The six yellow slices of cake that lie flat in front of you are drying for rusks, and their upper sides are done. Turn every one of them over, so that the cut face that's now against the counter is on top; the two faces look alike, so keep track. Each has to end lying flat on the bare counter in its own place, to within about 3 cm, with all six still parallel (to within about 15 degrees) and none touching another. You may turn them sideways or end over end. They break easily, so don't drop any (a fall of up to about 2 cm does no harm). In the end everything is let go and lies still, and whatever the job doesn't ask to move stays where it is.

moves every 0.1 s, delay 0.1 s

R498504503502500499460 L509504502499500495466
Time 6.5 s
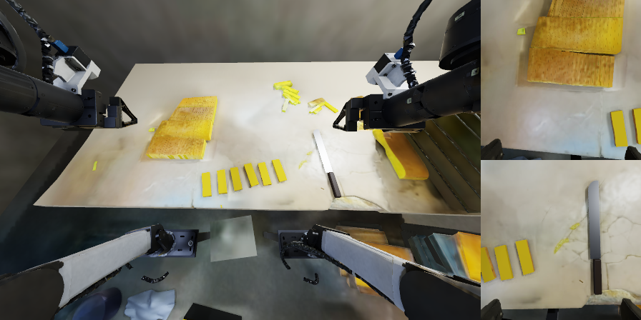C564 R572569307501589545600500498093 L422565308498587549600502502093

R497508506504500499460 L517508504498500490466
R490526504504499499476 L534515509497500480482
R482537502505498498500 L549521514496500472500
R473553499505496499500 L566528518494501462500
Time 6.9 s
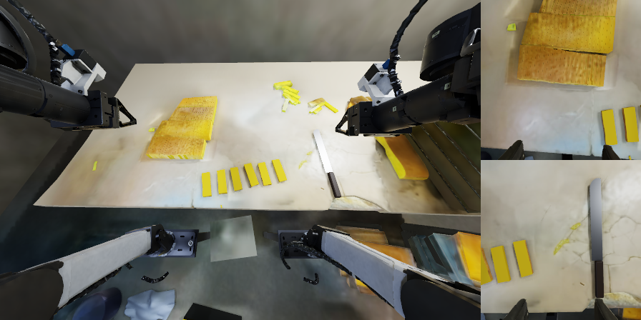C564 R571576307501589545600499500053 L426568308505588547600493503060

R469560501507495499500 L577530519492500456500
R468565503507495500500 L584531520491500451500
R467565506508495500500 L587528521491500449500
R468563509508496500500 L588524522492501448500
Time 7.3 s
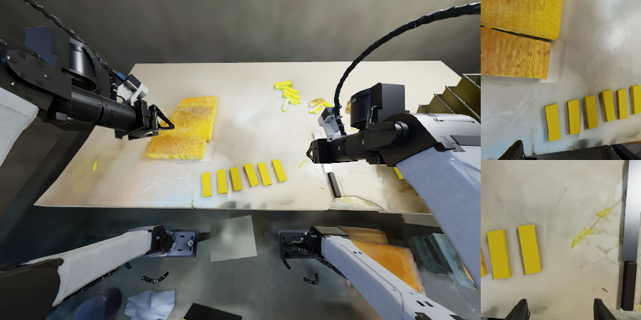C564 R560600302497591542600499509052 L448581312539584537590456505060

R468564510508496501500 L588520523493501447500
R471556510507497501500 L587516523494502447500
R475550511507497501500 L586511524494502447500
R480537512506498501500 L582507521495503449500
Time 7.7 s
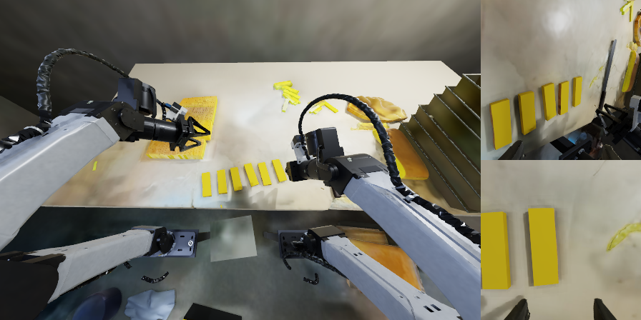C564 R551622299494591540599499516052 L470594315570565528565425514060

R485530511506498501500 L578503519496504450500
R489518509504498501500 L568502514497504455500
R492512504502498501500 L563505509497504459500
R494505503 L552507505497504467500
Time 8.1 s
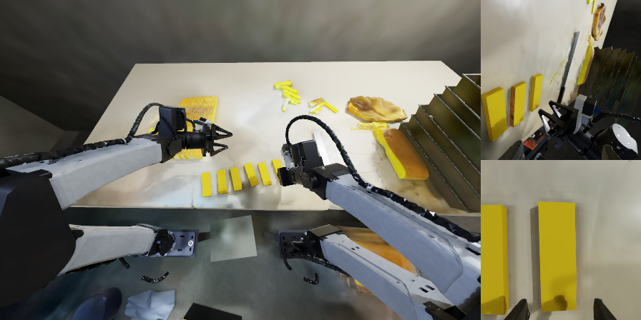C564 R545635300493591541598499521052 L492605320591535524529407524060

R496503501 L541507502497503474500
R497502499 L527497500500502481500
R498503498 L514485500503502487500
R498503497 L505475502507501491500
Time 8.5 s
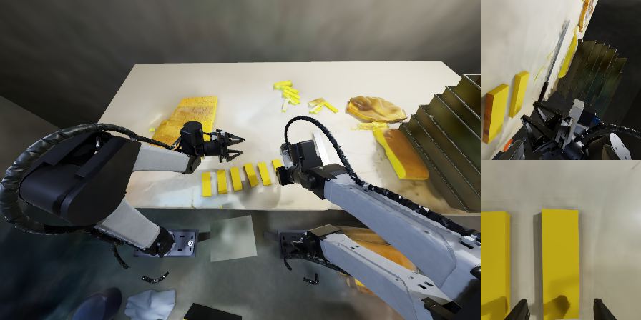C564 R545635301492590542598499521052 L503615321596520521512407534060

R498503497 L503479502507501494500
R499503497 L502486500505502496500
R500502498 L502490499504502497500
R500501499 L501493499503502498500
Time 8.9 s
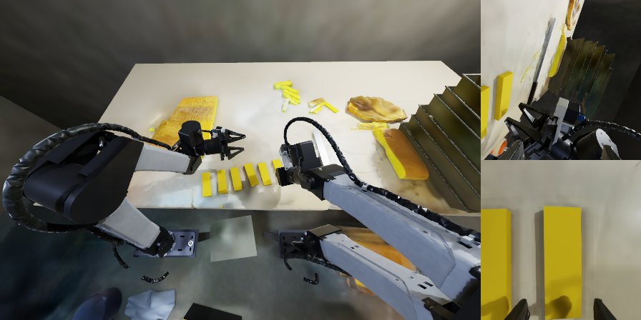C564 R544636301492590542598499521052 L504610322597513523506405530060

L501496499
L501498499
hold
hold
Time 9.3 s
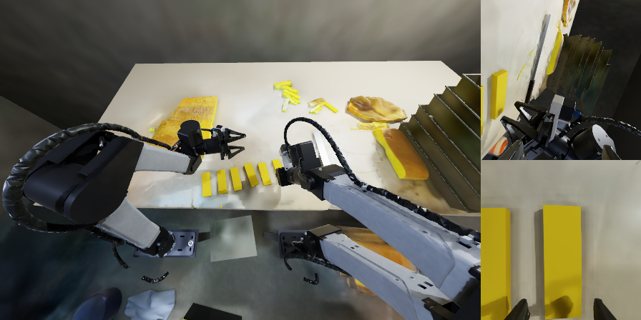C564 R544636300492590542598499521052 L504608321597511521505404527060

hold
R500509507501500501500
R500517513502499501500
R500520512
R499515511502499500500
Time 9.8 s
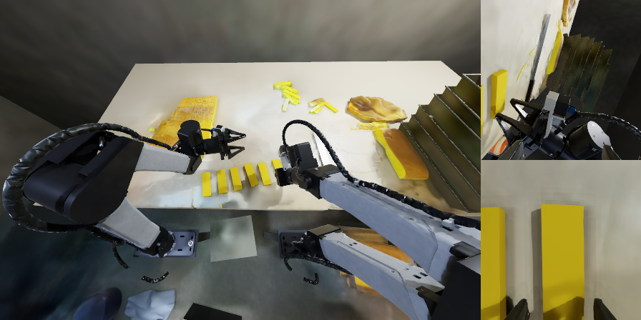C564 R544640301492591540598499521052 L504608321597511521505404527060

R499506511503499501500
R499502509
R500500506
R501500503
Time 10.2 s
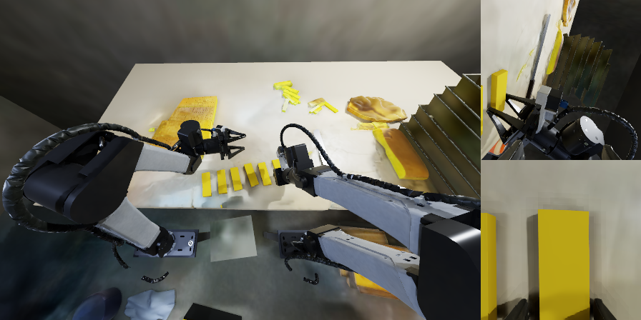C564 R544643303492591542598499521052 L504608321597511521505404527060

hold
hold
hold
hold
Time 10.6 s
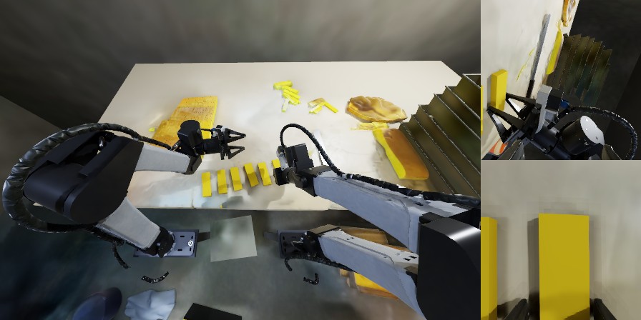C564 R544643304491590542598499522052 L504608321597511521505404527060

hold
hold
R500500500500501500470
R500500500500501500470
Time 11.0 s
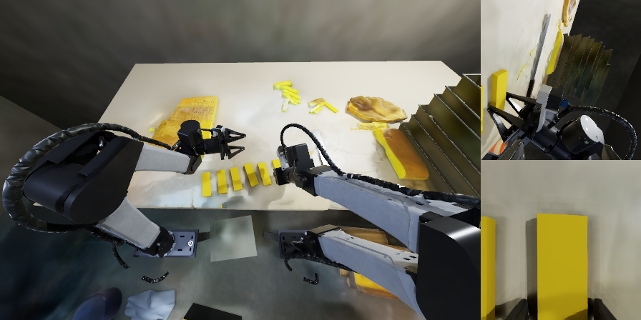C564 R544643304491590542597499522045 L504608321597511521505404528060

R500500500500501500483
R500500499500501500494
R500500499500501500494
R500500500500501500494
R499487495497501499504
R498474490494502499500
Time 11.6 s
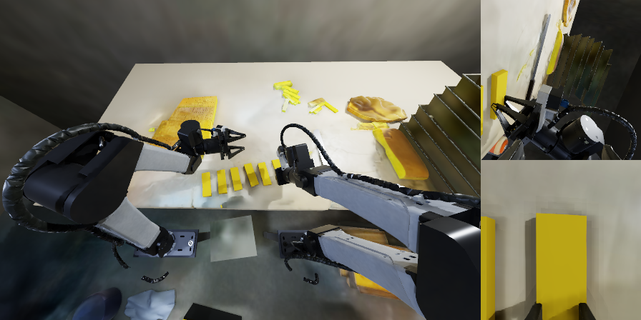C564 R544643304491590542598499522028 L504608321597511521505404527060

R488458494494503507500
R476447501496504515500
R468445508496509530500
R462447509494513542500
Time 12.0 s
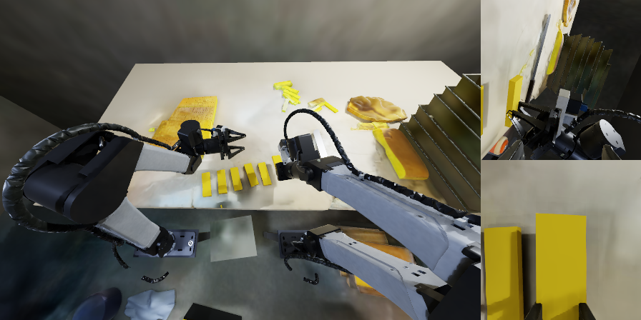C564 R540632304486591540598507518028 L504608321597511521505404527060

R459448515494517555500
R457444522495519564500
R456442525497520570500
R457440526499519572500
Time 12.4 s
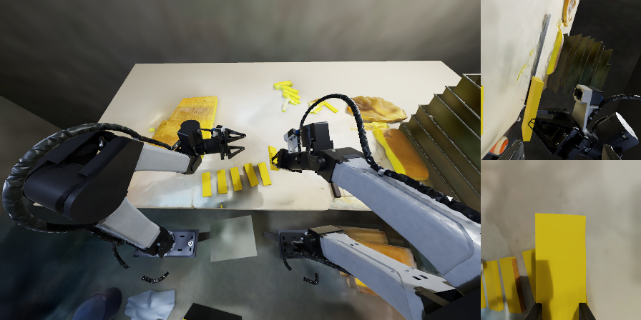C564 R531620309452578541584554496028 L504608321597511521505404527060

R462449518498517570500
R467451515499515567500
R475454514501513557500 L509502503499501500500
R481457513503511549500 L519503506499502501500
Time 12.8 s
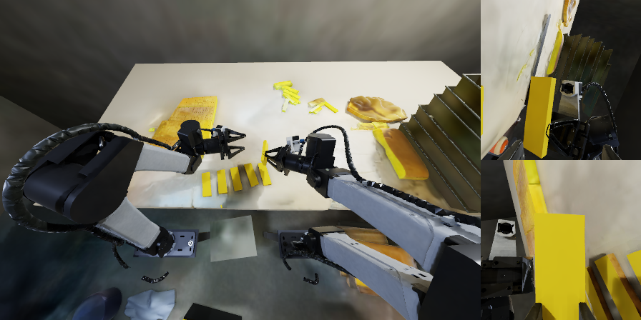C564 R522616312426543551534590473028 L504608321597511521505404527060

R488464512505510537500 L531505511499500501500
R491470510507508526500 L538510511498498501500
R495469509510505516500 L535514509497497501500
R498468510512503509500 L530512508496497501500
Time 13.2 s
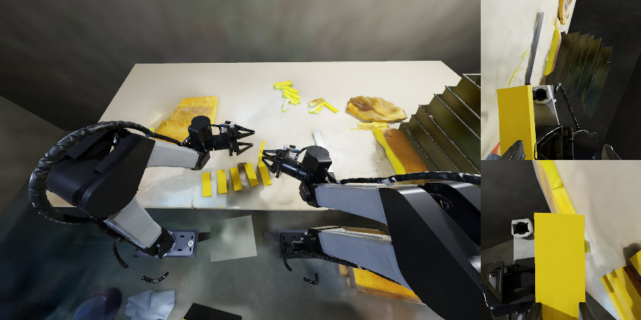C564 R519616313422524558502593464028 L513606324598510519505403524060

R498472508511502505500 L519509504497499500500
R498481505508501503500 L512508499497501500500
R498486504506500501500 L505510497496501500500
R498488503506500501500 L503509498496501500500
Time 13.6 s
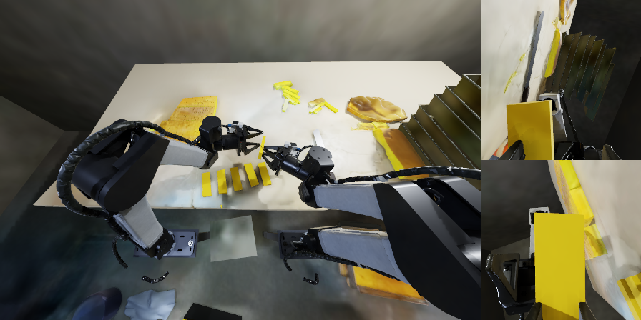C564 R519611315423516561494595468028 L520608325598510519506403524060

R498490502505500500500 L503508498496501500500
R498491502505500500500 L503508497497501500500
R498493501504499500500 L503508497497501500500
R499494501 L503508497497501500500
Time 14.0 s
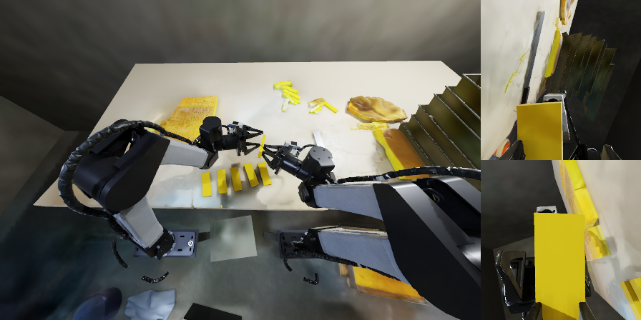C564 R519609316423514562494596471028 L520608325598510519505403525060

R499496501 L503508497497501500500
R499496501 L502505497
hold
L498498501
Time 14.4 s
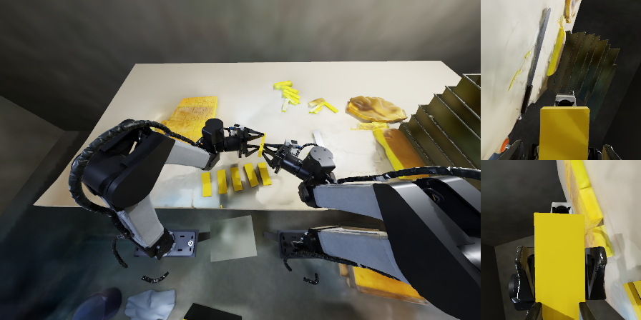C564 R519607316423511562493596474028 L521611324598512518506404528060

L498498501
R500502500 L498498501
R500503500
R500503500
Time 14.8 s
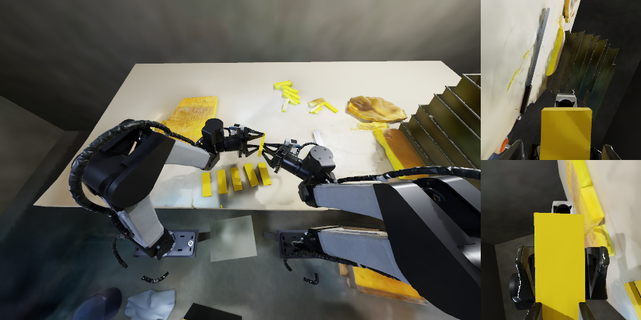C564 R519607316422511562493596474028 L522611324598511518506404527060

R501503500
R501503500
R501503500
R501502500
hold
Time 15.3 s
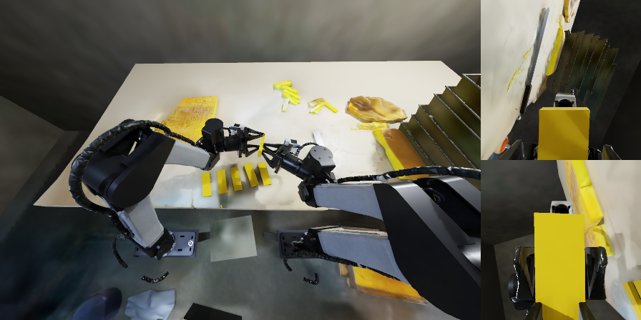C564 R519607316422511562494596474028 L522611324598511518506404527060

hold
hold
hold
L500500499500500500460
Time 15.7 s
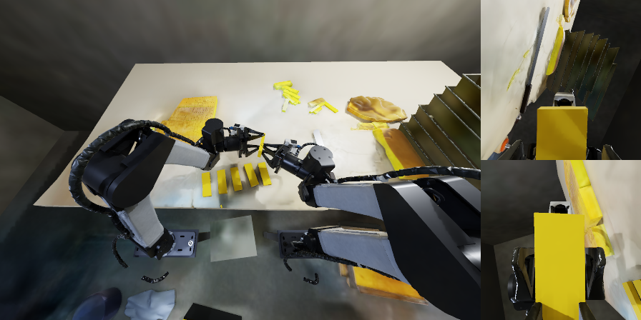C564 R519608316422512562494596474028 L522611324598511518506404527060

L500500499500500500460
L500500500500500500479
L500499500500500500493
L500499500500500500493
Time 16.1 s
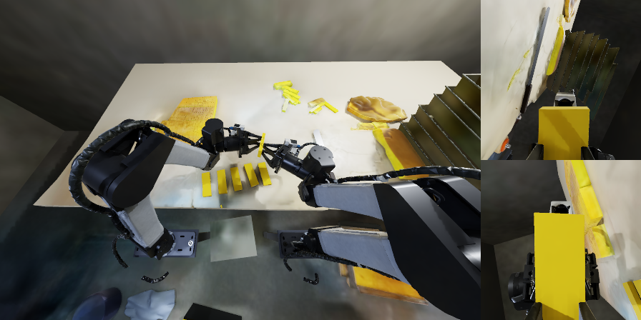C564 R518607316422512562494596474028 L522611324598511518506404527028

L500499500500500500493
R500501500499500500533
R500501500499501500533
R505500498499502500521
R510499497499504500500
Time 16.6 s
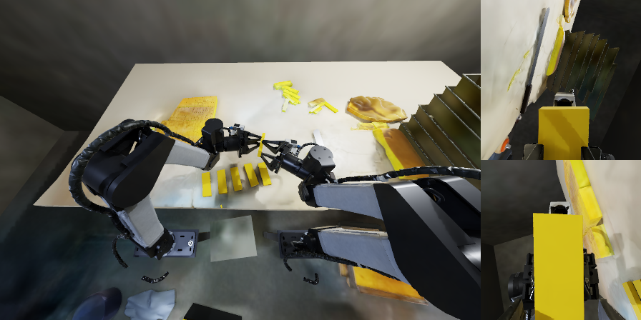C564 R519608316422512562494596473060 L521611324598511518506404527028

R523501490497507499500 L500508498499499508490
R536505484495509499500 L500516497498498516490
R555505483495511499500 L502521493501496530504
R566504485495511500500 L506522491504496541500
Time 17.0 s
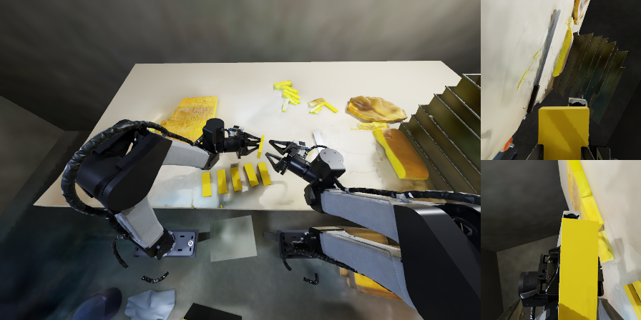C564 R527605314428512568492596475060 L521614323596520518514406530028

R577501489496511500500 L511526488508496554490
R578498490496509501500 L509536486509495564490
R574497493497508502500 L503549483509494571504
R569494495498507503500 L495556481508492576500
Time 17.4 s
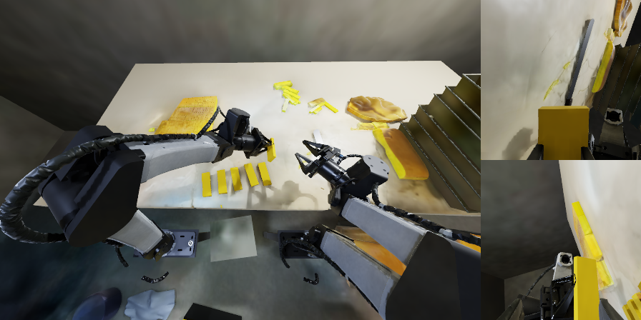C564 R553604314443513581488596475060 L529614320584550522545414523028

R552499494498505503500 L489562484508492577490
R540500495498504503500 L484565486509491577490
R521500495499502502500 L479562488508491569490
R511499497500500501500 L477554491508492560504
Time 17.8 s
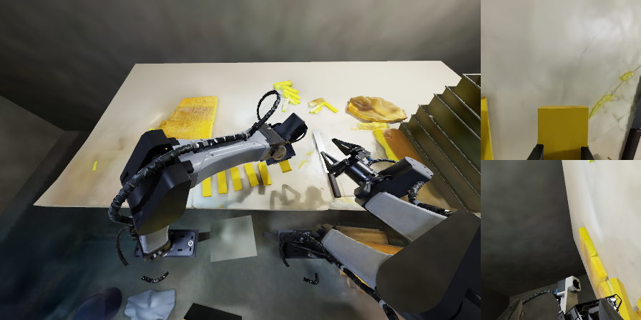C564 R577601314454513588485596478060 L543625314535588531590459517028

R504500498 L473543495506492545500
L474534499506494534490
L475522503505495522490
L484514508506496512504
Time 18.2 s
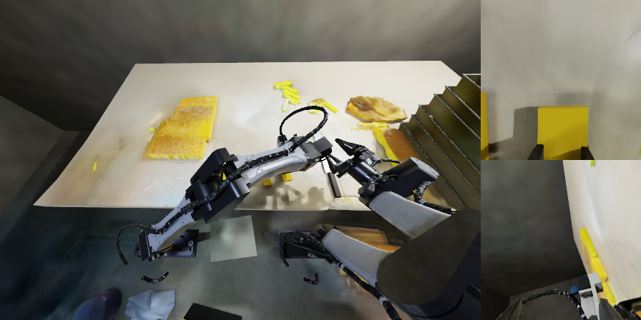C564 R578601313454513588485596478060 L545639311501593536598492518028

L487508506505497508500
L489507506504498507490
L487507504503498508490
L487507504502498508504
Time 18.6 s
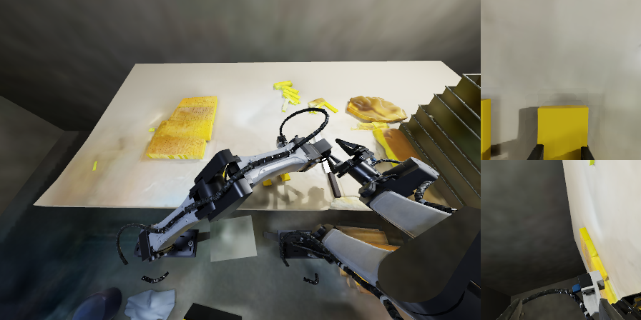C564 R578601313454513588484596478060 L544639312499592538598493520028

L487507503502498508500
L487508503502498508490
L489507502502498507490
L491506501501499506504
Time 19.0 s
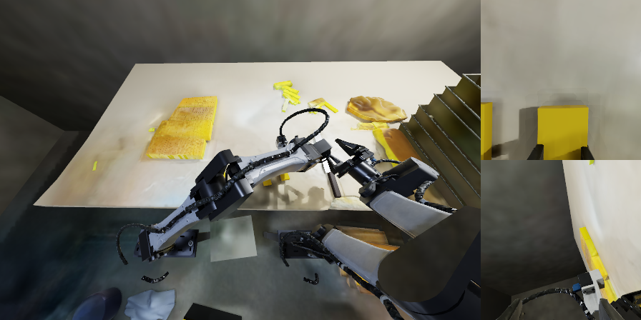C564 R578601313453513587484596477060 L544640312497592539598494520028

L494502500501500504500
L497499501501500501490
L500498500
L500498500500500499504
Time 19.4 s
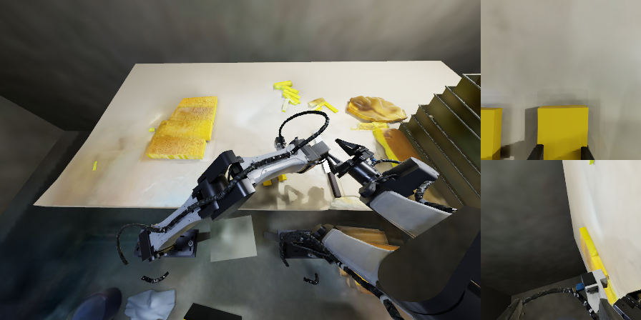C564 R578601313453513587484596477060 L541641313491591540598500521028

hold
L501501499500500499490
L501503499
L501503499500500499504
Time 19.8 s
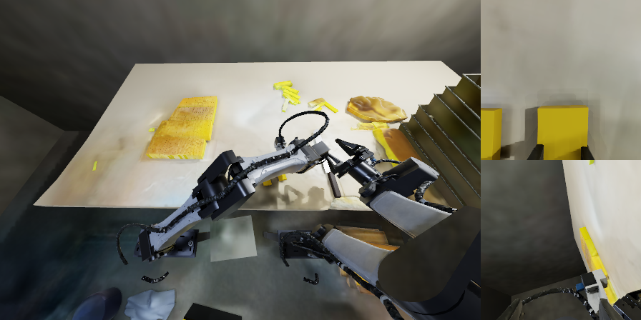C564 R578601313453513587484596477060 L541642313491591541598500521028

L501502500
L504500501500500498514
L507499502501500496510
L506496502501500497519
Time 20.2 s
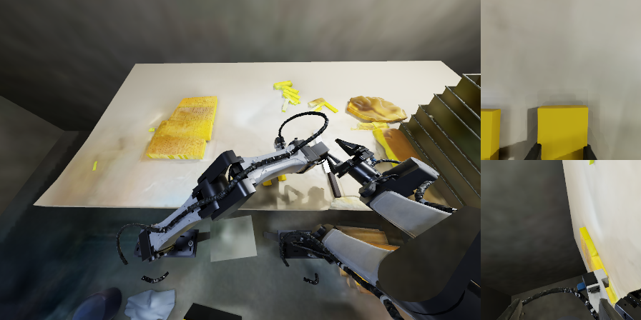C564 R578601313453513587484596477060 L541642313492591541598499521035

L505493501500500497512
L501481499499500499508
L499469498
L496460493
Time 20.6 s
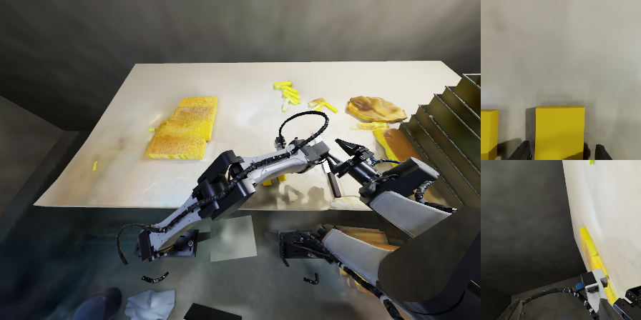C564 R578601313453513587484596477060 L542642313492591541598499521050

L491457487500500498500
L485464476501500495500
L482470467503500492500
L479488462503501492500
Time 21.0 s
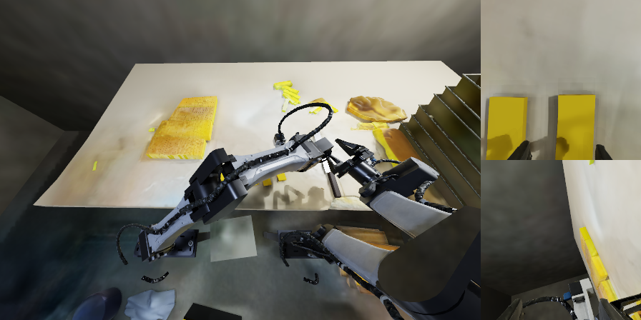C564 R578601313453513587484596477060 L537633309491591540598500522050

L483502465503501492500
L485511477501501496496
L486514487499500500500
L495505496
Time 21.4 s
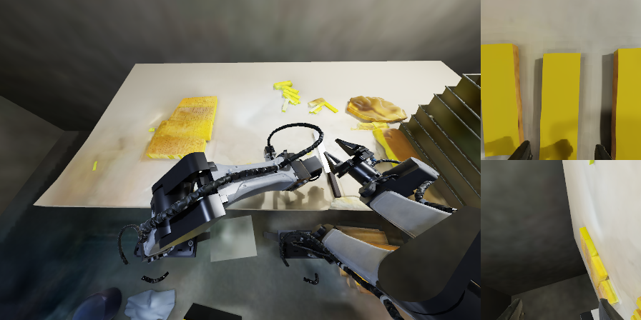C564 R578601313453513587484596477060 L527636297491591540598501520048

L500497499
L502494500501500497500
L502494499501500497500
L501494499
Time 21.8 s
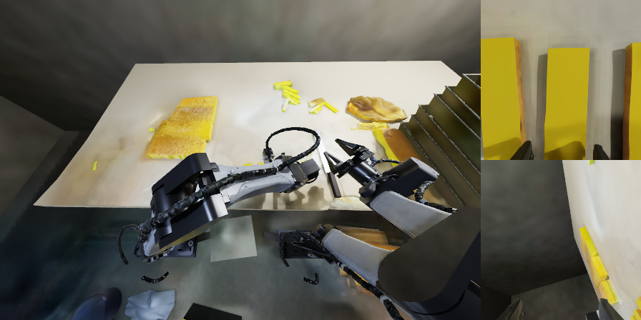C564 R578601313453513587484596477060 L527638297490591540598501520047

L500494500
L501493500
L502492500
L502495500
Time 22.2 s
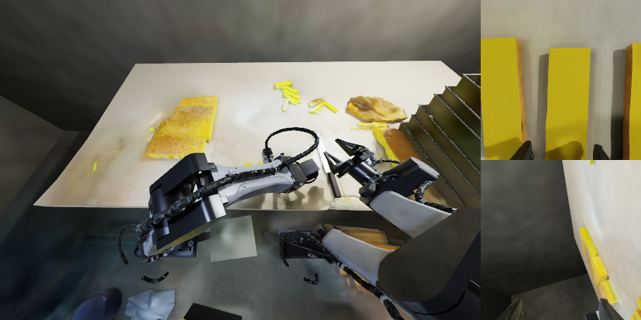C564 R578601313453513587484596477060 L526637297491591540598500520047

hold
hold
L499502499
L499502499
L499502499
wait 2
L499512503499501501500
L499523507
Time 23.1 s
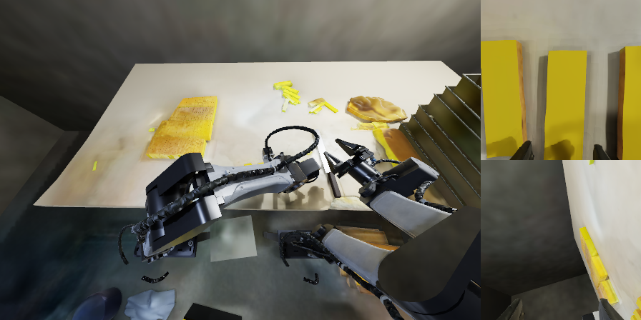C564 R578601313453513587484596477060 L527636297493591541598499520047

L498526508
L498527507498502502500
L498522506498501502500
L499516504
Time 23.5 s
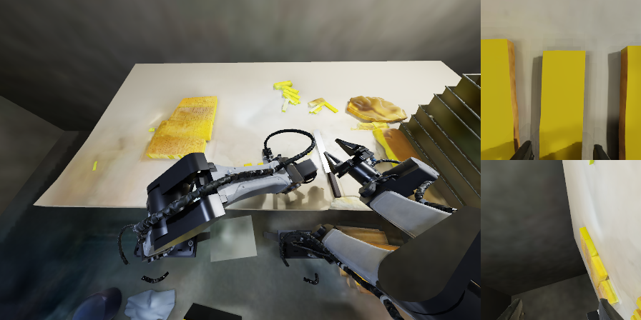C564 R578601313453513587484596477060 L527639297494591542598497520047

L499513502
L498512501
L498512501498500502500
L498512501498500502500
L498512501498500502500
L498513501498501503500
L498512501498500502500
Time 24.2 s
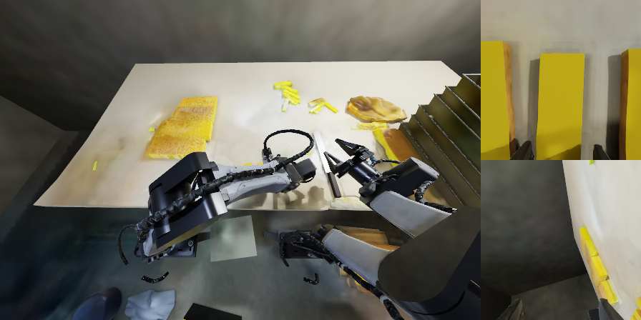C564 R578601313453513587484596477060 L527640298495591542598497520047

L498508501
L500503501
hold
hold
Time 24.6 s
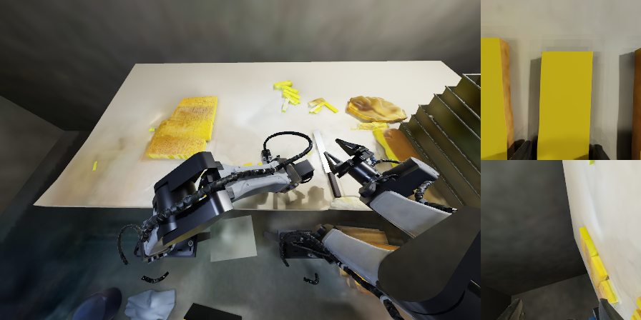C564 R578601313453513587484596477060 L526643298492591541598499520047

L501500500499500500474
L501500500499500500474
L501500500500500500485
L501500499500500500493
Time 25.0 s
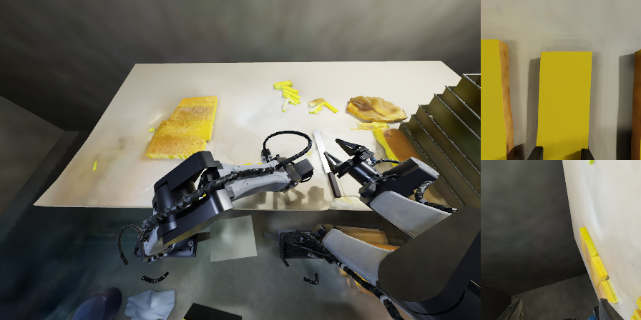C564 R578601313453513587484596477060 L526643299493591540598499520028

L501500499500500500493
L501500499500501500493
R495500500 L497483498499501501490
R491500501501499500500 L493467498498501503490
R482500503502498499500 L493454501497502496504
R473501504502497498500 L494446504496502487500
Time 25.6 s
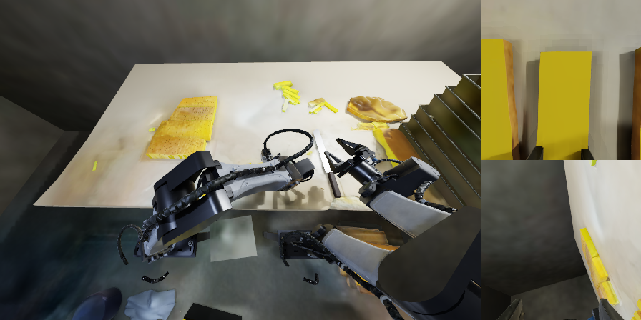C564 R578601314454512588485596479060 L526641298492592538598501520028

R455504505502493499500 L498437513497504469490
R445503505502491499500 L504431520498505454490
R434506505502489500500 L505432523498507441504
R431508505501489501500 L509432525498508432500
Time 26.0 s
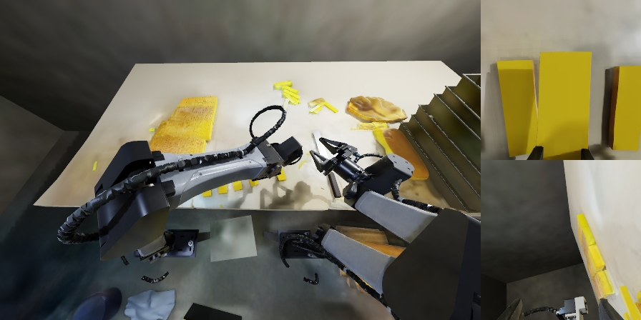C564 R566602315446512583488597478060 L522629301509594533596484521028

R432508504501488502500 L509435522498509428490
R435509505501489502500 L510434520499510425490
R443507506501489502500 L511439515500511427490
R448505507502488501500 L510442509501511430504
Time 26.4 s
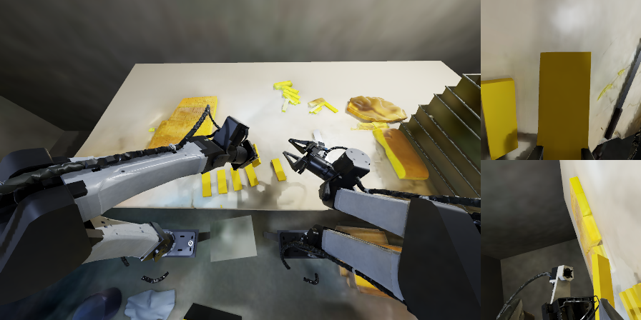C564 R539606316429511569492597475060 L514619310565570528564429529028

R464501509502490500500 L510445504503511439500
R475497512503492500500 L508450502505510447490
R476496517503497501500 L505461501506507460490
R471500520 L501468501507504471490
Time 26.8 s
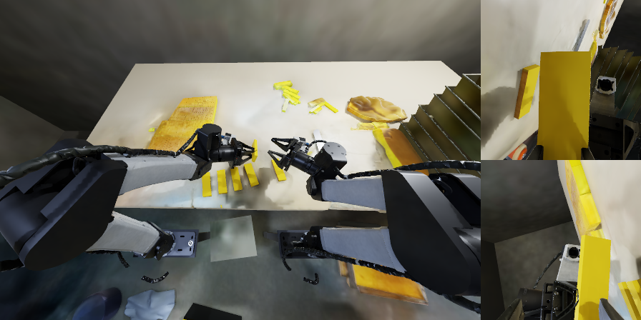C564 R527607319421511560494597475060 L514616314591533524523409535028

R469502518 L503465500509503480504
R473500518 L503464499510503486500
R483503511500501500500 L503468497510503490490
R489507504497499500500 L501476496508502493490
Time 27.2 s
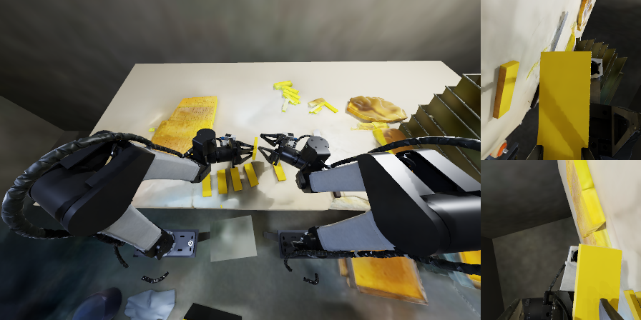C564 R517608324419510557495597475060 L514614315595518524509406534028

R494507500497499500500 L502479495507502494490
R494506498497499500500 L502480494507503494504
R495506498497499500500 L502481495507503495500
R495506498 L502483496506503496490
